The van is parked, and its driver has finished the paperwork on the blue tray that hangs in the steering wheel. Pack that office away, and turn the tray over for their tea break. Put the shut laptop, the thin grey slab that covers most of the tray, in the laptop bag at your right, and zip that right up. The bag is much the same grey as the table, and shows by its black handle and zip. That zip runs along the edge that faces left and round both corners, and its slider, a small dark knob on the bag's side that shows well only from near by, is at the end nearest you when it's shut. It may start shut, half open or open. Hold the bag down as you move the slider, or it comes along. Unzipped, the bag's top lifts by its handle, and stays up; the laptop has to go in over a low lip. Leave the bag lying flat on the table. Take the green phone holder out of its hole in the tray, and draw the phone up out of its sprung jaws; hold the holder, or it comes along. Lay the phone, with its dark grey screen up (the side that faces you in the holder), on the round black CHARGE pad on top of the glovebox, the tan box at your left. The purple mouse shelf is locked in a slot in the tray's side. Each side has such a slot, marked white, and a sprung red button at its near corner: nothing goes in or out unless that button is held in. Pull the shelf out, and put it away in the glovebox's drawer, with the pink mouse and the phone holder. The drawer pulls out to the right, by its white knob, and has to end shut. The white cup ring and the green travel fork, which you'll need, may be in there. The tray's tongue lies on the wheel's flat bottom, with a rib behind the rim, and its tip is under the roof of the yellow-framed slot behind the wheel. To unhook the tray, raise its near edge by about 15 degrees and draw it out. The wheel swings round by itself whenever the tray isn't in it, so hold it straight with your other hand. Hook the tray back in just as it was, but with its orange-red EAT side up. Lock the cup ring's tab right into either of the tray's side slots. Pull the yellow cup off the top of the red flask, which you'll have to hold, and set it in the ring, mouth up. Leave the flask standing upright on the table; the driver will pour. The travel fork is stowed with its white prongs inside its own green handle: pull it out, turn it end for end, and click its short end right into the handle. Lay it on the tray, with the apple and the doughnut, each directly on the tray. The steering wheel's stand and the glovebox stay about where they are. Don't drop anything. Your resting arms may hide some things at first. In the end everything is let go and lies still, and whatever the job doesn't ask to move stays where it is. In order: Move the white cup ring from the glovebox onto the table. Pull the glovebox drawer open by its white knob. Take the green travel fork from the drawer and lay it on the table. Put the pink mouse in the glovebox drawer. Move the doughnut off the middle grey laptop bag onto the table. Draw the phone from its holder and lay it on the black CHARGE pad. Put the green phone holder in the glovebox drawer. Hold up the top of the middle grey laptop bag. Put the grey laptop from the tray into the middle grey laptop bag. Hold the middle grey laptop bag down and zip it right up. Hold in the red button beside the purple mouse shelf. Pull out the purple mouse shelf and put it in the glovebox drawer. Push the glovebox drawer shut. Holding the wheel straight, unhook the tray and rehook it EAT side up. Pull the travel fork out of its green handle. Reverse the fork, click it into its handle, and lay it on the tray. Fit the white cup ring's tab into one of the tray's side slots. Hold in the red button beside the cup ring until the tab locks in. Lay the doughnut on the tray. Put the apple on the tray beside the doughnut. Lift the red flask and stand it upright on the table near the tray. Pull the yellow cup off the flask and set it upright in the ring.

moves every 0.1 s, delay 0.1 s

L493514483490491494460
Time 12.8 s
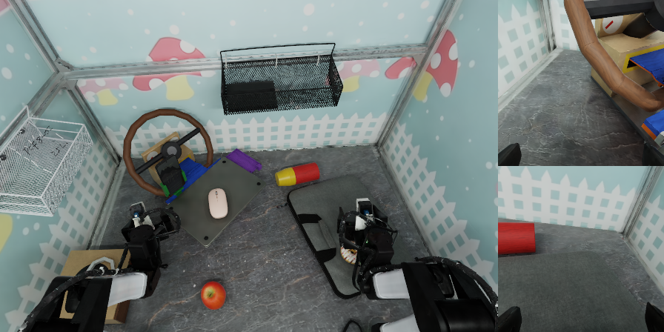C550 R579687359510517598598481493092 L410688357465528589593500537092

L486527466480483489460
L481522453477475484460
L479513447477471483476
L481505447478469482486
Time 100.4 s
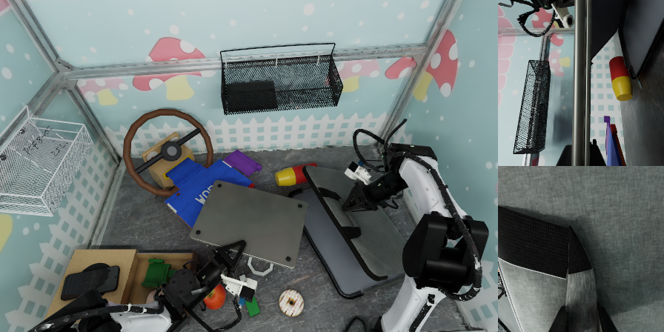C550 R565675351444583499581556517018 L490674323573499568499600502011

L515504480499538502490
L517505482499537502490
L520506486499537501490
L520502491501536500490
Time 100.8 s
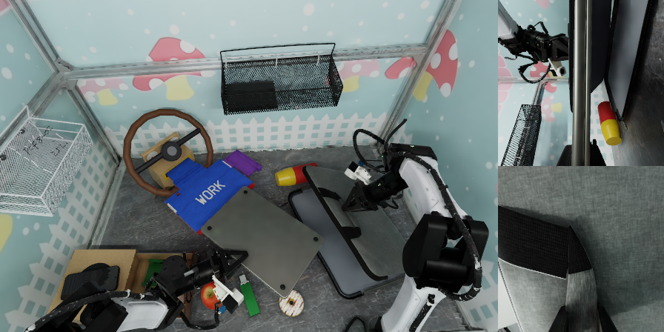C550 R565675351444583499581556517018 L492678317593504536497600497011

L519503494501534500490
L517507496500533501490
L520516504497529505490
L524526512493525508490
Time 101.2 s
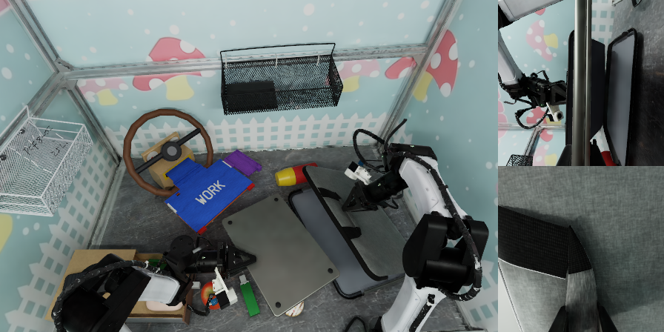C550 R565675351444583499581556517018 L498679314600502496498600500011

L525529524492513511490
L525530530491503512490
L516526522490497511490
L510523512490497510490
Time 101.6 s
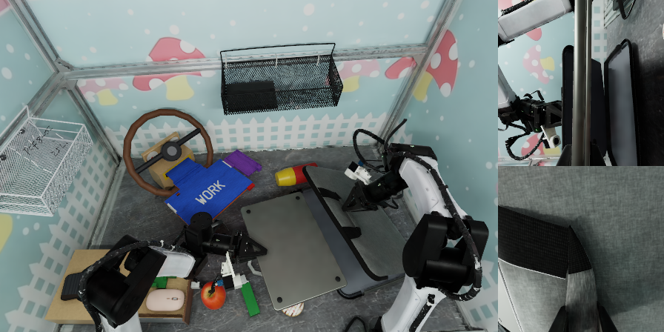C550 R565675351444583499581556517018 L504682321599506484495600503011

L504520507490496508490
L502518507490496507490
L502515508491496507490
L502515508492496507490
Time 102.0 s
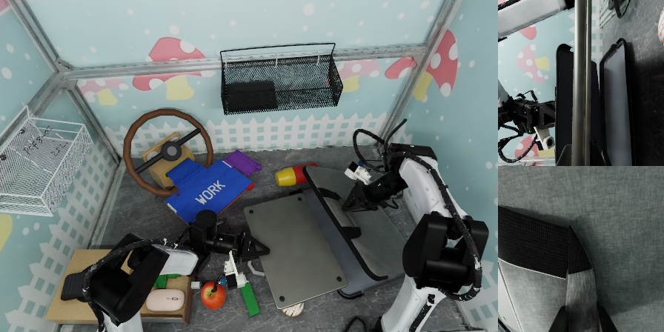C550 R565675351444583499581556517018 L506683321598508484492600502011

L502514507492497506490
L501512504492498505490
L500511500493499504490
L499508498494500503490
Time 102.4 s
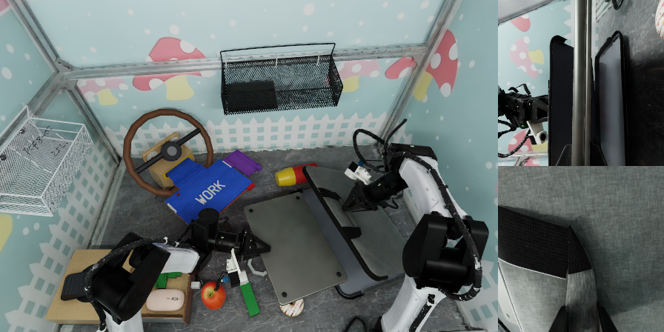C550 R565675351444583499581556517018 L506686324599511487489599499011

L500504497496501502490
L500502497497501501490
L500500498
L500498499
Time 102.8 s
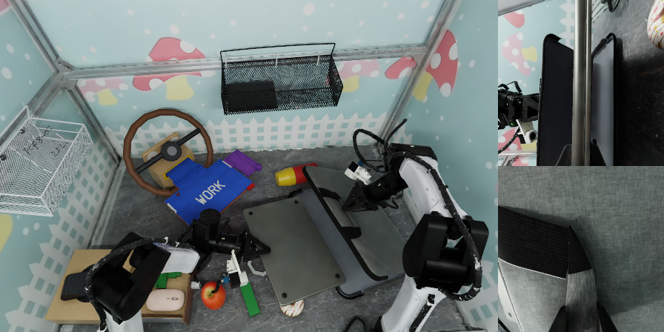C550 R565675351444583499581555517018 L506688323598513487486599494011

L500497499
L500497499
L500497499
L500497499
L500498500
L500498500
L500498499
L500498499
L500498499
L508504507499500501490
L516510515498499503490
L529514524497499505490
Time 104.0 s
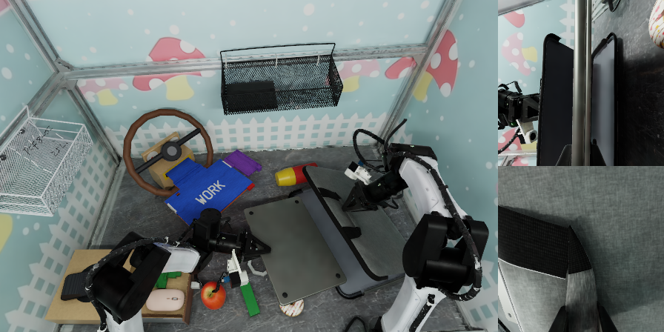C550 R565675351444583499581555517018 L507687324598513486486599494011

L537521528495497507490
L543523528494496508490
L544522528494495508490
L545521527494495507490
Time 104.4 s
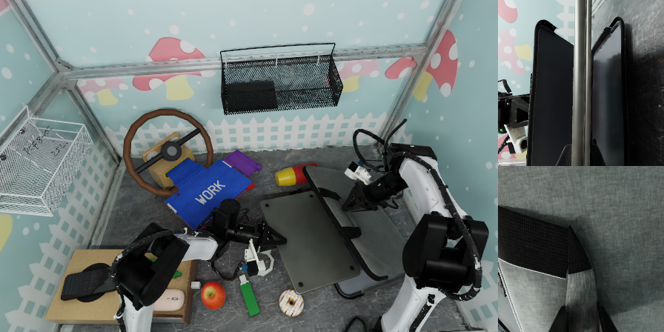C550 R565675351444583499581555517018 L521689331598515484484599495011

L545518528495495507490
L544517528496495506490
L543515527496496506490
L539515524497496506490
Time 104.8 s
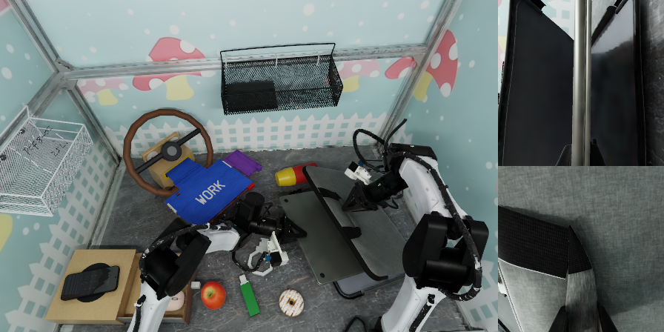C550 R565675351444583499581555517018 L536693338597518483481598492011

L536515522497496506490
L533516518497495505490
L531517517497496505490
L531517517497496505490
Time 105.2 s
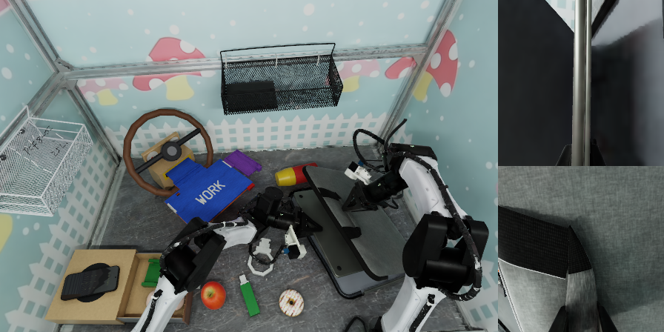C550 R565675351444583499581555517018 L549695343596520483478597491011

L531516517498496505490
L530511517500496503490
L529506516502496501490
L519503513502497501490
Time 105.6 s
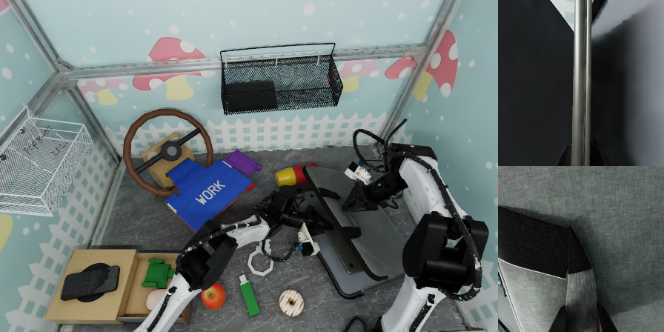C550 R565675351444583499581555517018 L559700346596522482476596490011

L510501510501496501490
L503500507501496501490
L501499507501496501490
L501498508502496500490
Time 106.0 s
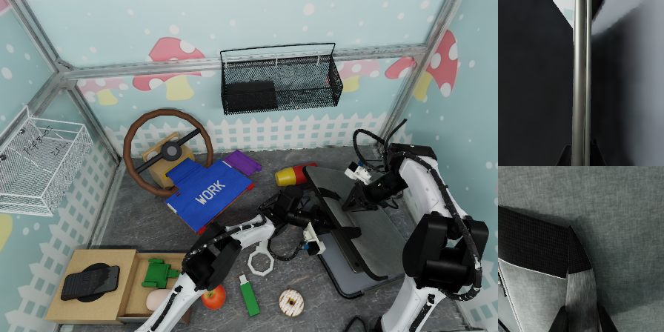C550 R565675351444583499581555517018 L563701347596523482475596490011

L501498508502497500490
L501497507502497500490
L501497505
L501498503
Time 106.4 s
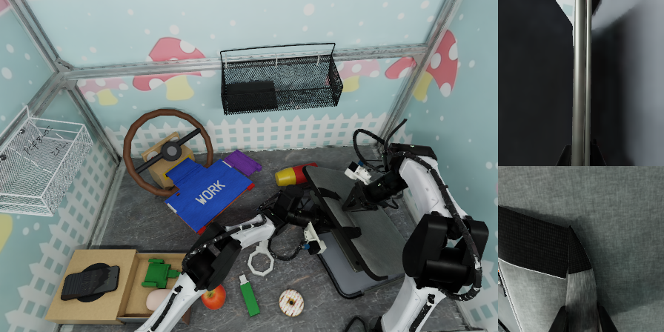C550 R565675351444583499581555517018 L563701348596524484475596490011

L501498502
L501498501
hold
hold
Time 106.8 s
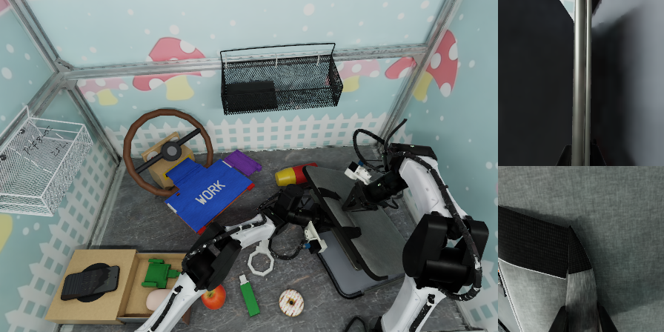C550 R565675351444583499581555517018 L563700349596523485475596491011

hold
hold
L498508498497500504535
L496514497495500507535
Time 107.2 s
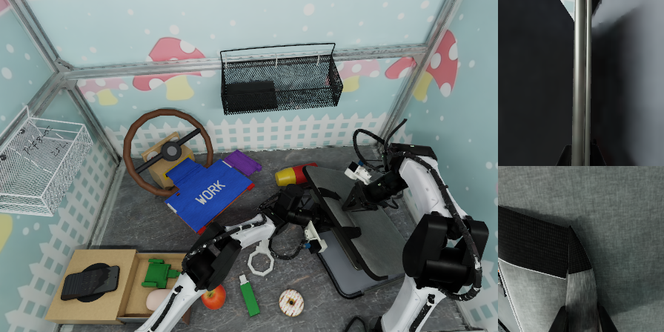C550 R565675351444583499581555517018 L564700349596523486475597491015

L493520494490500516526
L489531491485499526500
L489527491485499527500
L487526492486498526500
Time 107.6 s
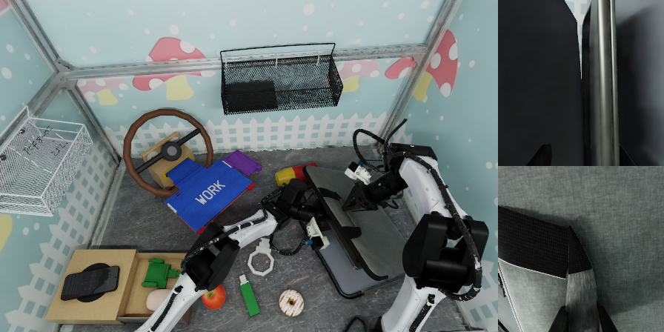C550 R566675351444583499582555518018 L565695350595528485471596495045

L478530489488499519500
L471531487491499512500
L459523481492500506500
L451506477494500502500
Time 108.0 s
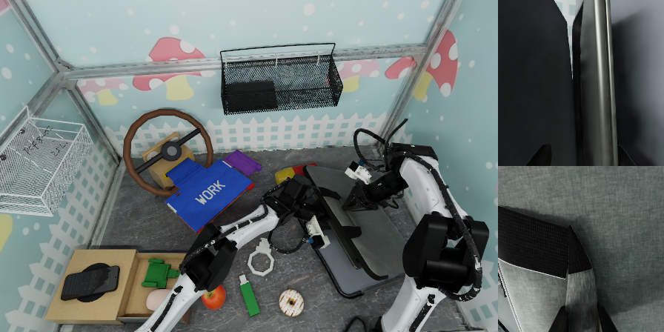C550 R566675351444583499581555517018 L562698348592537484462592493046

L442479478499500495500
L438460479503501489500
L433470473501501489500
L431496467497502492500
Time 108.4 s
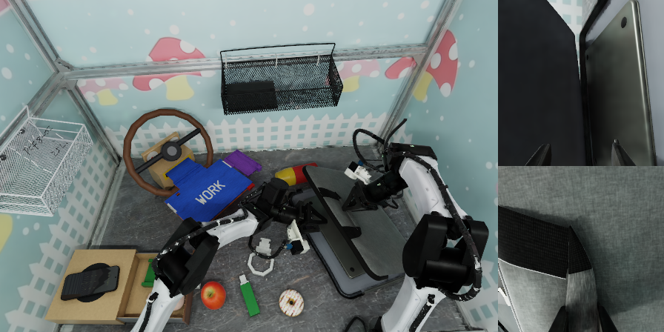C550 R566675351444583499582555518018 L546686344595527486473596500046

L438527467489500500500
L448542471483499505500
L467540478482498508500
L480534482482498509500
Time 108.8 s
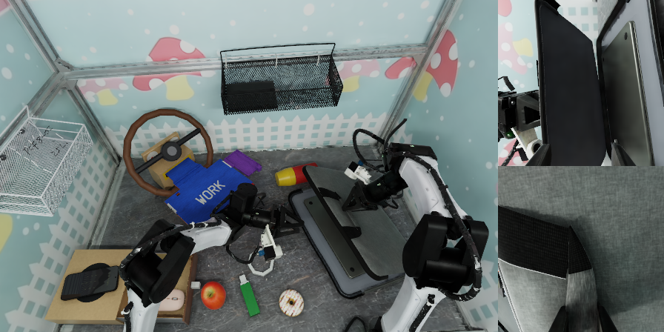C550 R566675351444583499582555518018 L529682339598517486484598506046

L487531485483498509500
L488532485482498510500
L488536485481498511500
L487538485480498512500
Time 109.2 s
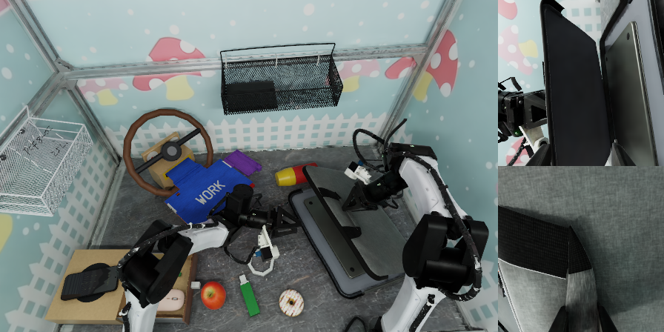C550 R566675351444583499582555518018 L528681339598515486486599508046

L489536487481498511500
L491529490484498510500
L494521494488499508500
L495515496491499506500
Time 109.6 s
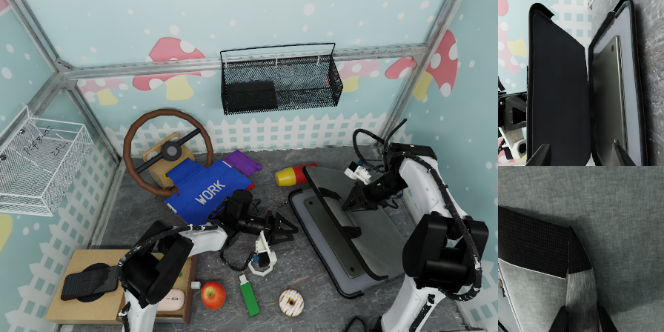C550 R566675351444583499582555518018 L526687336597519485480598497046

L497511498494499504500
L497508499496499503500
L498505500
L499503501
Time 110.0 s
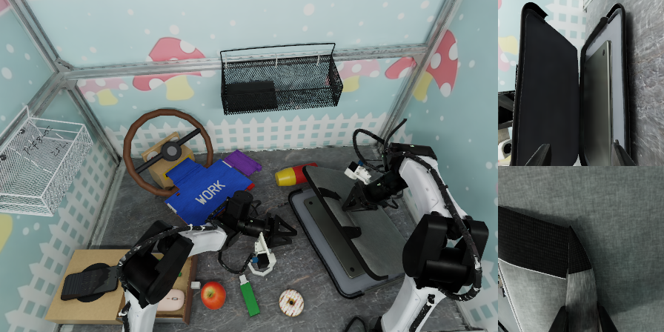C550 R566675351444583499582555518018 L525690335596522484476597491046

hold
hold
hold
hold
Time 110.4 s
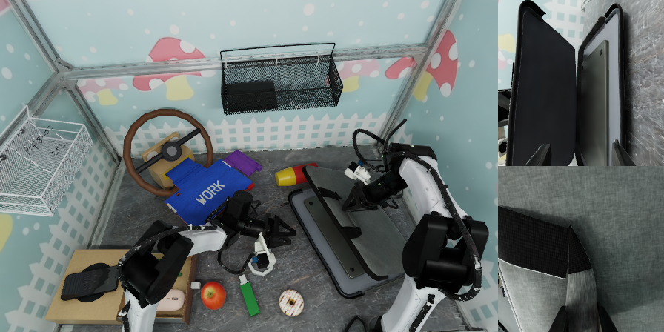C550 R565675351444583499582555518018 L525690335596523484475596490046

R501505506503501497490 L503493502492491497500
R503510511506503493490 L505487504483481494500
R498522512510504485490 L505487496472473492500
R495531512513506478490 L507483492466468490500
R493536511514505474490 L508484486463467489500
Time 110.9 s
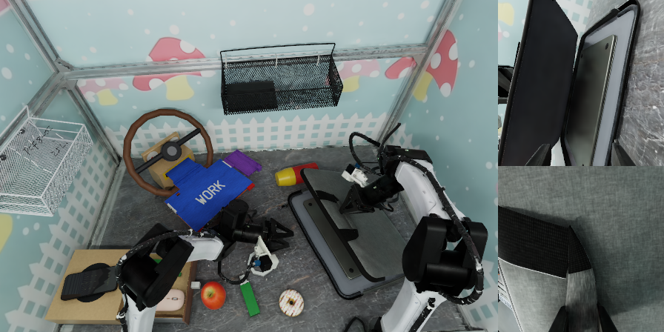C550 R563679350449586502584550518018 L523693333597523498478592467046

R495541511513505473490 L507486486462465489500
R497541512513505474490 L503490488461464489500
R498541512513505474490 L501494488460463490500
R500540512513505475490 L499496488460462491500
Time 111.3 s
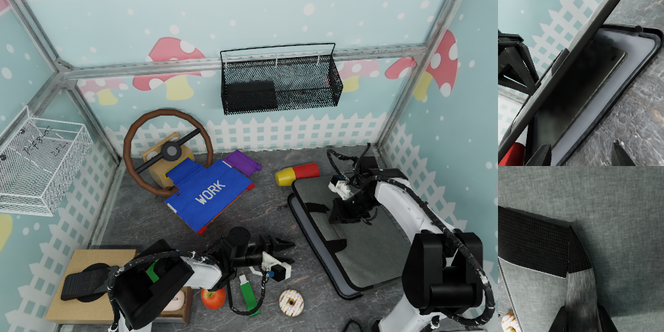C550 R558691348468594509593529522018 L525693323595525519495570429046

R501539511512504476490 L498498487461462492500
R502535508510503478490 L497501485461461493500
R502533504507502481490 L494507483460461494500
R503523502504502486490 L494509481460463495500
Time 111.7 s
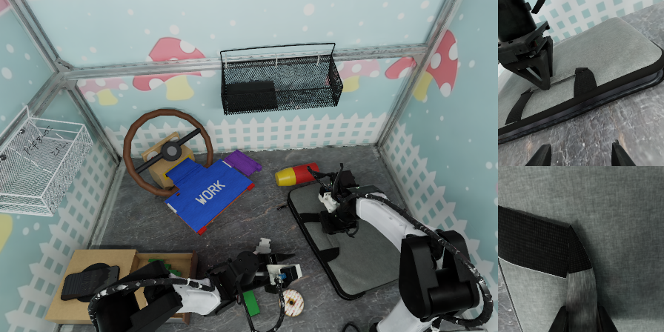C550 R555704347489598516597507524018 L526692314585535539527534410046

R504515500501501491490 L493509480462464496500
R506510501500502493490 L499500482471473495500
R506509501500502494490 L508488485480481494500
R506509501500502494490 L509485494489488494500
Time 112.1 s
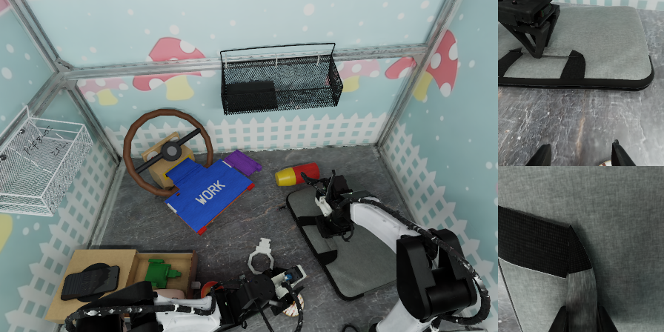C550 R555705347491598516597504524018 L526694306575547546548508413046

R506509501500502494490 L507487500495492495500
R506509501500502494490 L503491504498495496500
R506509501500502494490 L504492503500497497500
R506508501500502494490 L505490503501498497500
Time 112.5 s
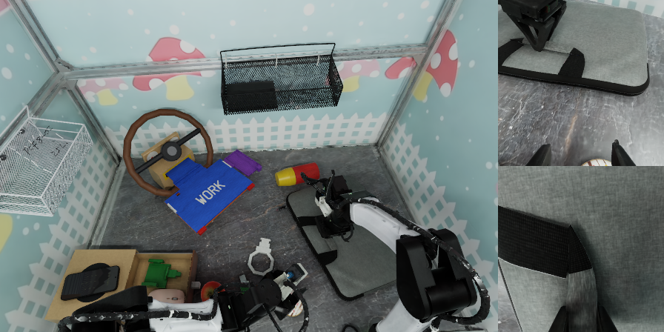C550 R555706347492598516597504524018 L526693304573550547555500416046

R506507501500502495490 L506489502502498497500
R506505501500502496490 L506489503502499497500
R506504501500502497490 L506491502502500497500
R505504501 L504494500
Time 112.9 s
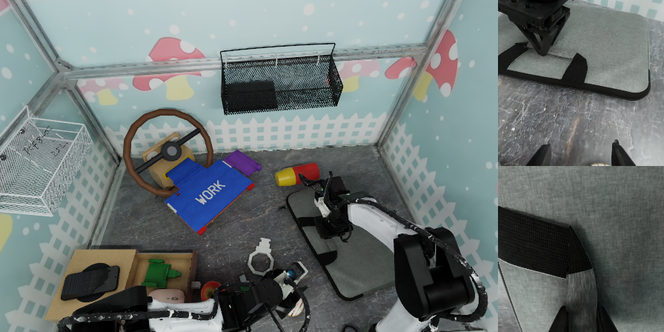C550 R555707347494598516597502524018 L527692305572549549556500417046

R505504501 L503496500
R505503501 L502497500
R505504501 L502497500
R505503501 L501498500
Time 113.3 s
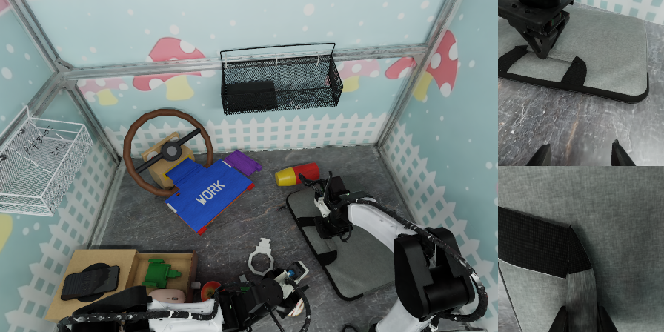C550 R555707347494598516597502524018 L528691305573548549556499417046

R505503501
R505503501
R505503501
R505504501
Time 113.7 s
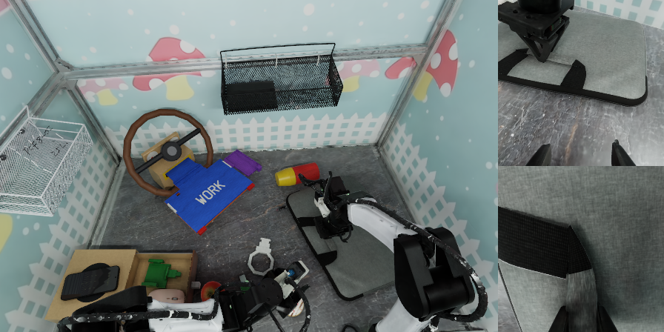C550 R555707347494598516597501524018 L528690305573547549556499417046

R505503501
R505503501
R505503501
R505503501
R504503501
R505503501500501498518 L500502499499500501514
R505504500499501498518 L499502499499500501514
R506501496498501498514 L499502499499500501507
R508499492496501497500 L500501499
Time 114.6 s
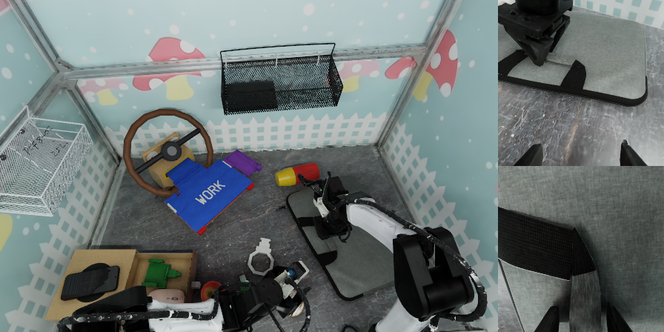C550 R554707347495598517597501524034 L528690305573547549556499417059

R507484490496507498500 L501502500
R506469489496512500500 L503502501499499500500
R492467502497527504500 L516505503
R476468518500540508500 L529508505500498500500
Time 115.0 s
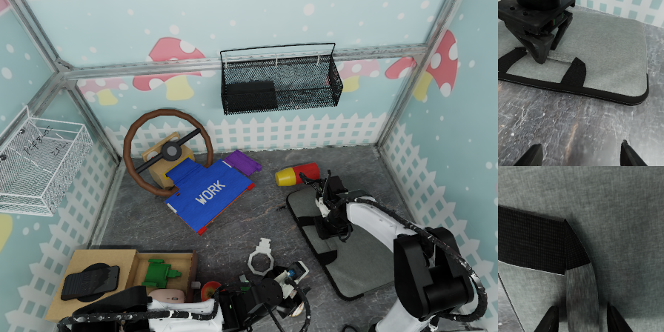C550 R555705345497599513599501516034 L528690305573547549556499417059

R463474532503547510500 L547516508499497502500
R455482536502549512500 L557522510499496503500
R458488533501550513500 L563522512499496502500
R460488532500550513500 L564523512499497501500
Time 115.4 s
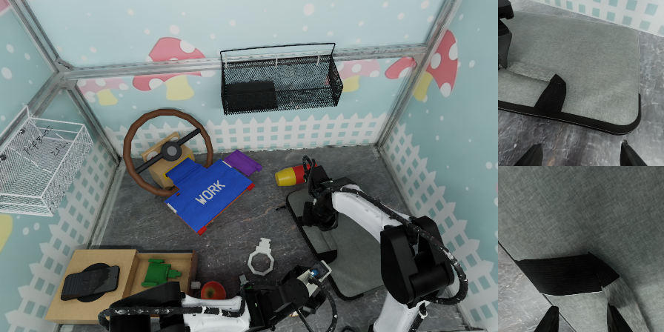C550 R544702353497599513597507475034 L545692306574546549556499417059

R460486532501550513500 L549529511499497500500
R458485532501550513500 L536536509499497500500
R458485532501548512500 L516542506499497502500
R459486531500546512500 L507541505499498502500
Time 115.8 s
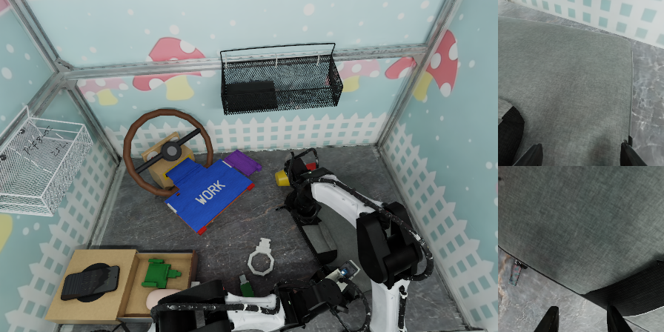C550 R531703363494599514573514433034 L562699308574545549556499417059

R465485529501535510500 L501528503
R471485526503525508500 L501516503500498500500
R484484516503515505500 L499517502
R493484510503508503500 L498518502499498503500
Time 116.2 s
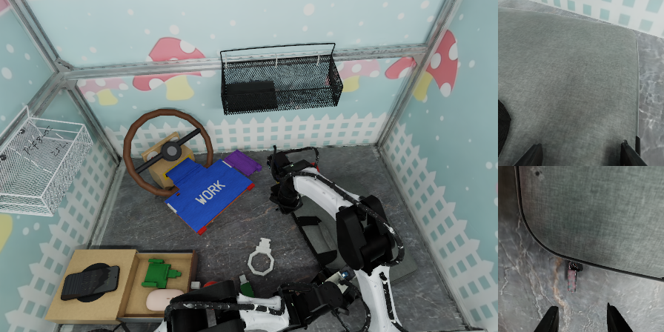C550 R519704371492598517546519413034 L563704309574545550556499417059

R499483506503504502500 L498518502499498503500
R500483507503501502500 L498518502499498503500
R500483508503500501500 L498518502499498503500
R500483508504500501500 L497517501499499503500
